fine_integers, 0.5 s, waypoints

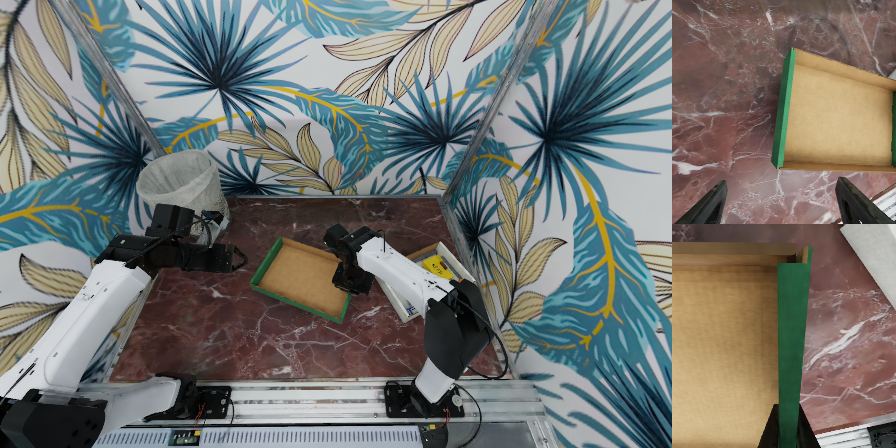R 259 -121 110, 0 -1 -100, -37 -93 1, 9. L 299 205 222, 41 -40 -82, -24 -92 32, 78. Camera -38 -64 798, 62 -1 -78, -1 -100 1
25905,-12121,10963,30781,-5859,-27,875,29938,20486,22167,26738,-2266,6506,7799

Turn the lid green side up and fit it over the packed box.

29510,-25090,13142,31347,1247,-5,0,29933,20482,22163,26738,-2267,6506,7793
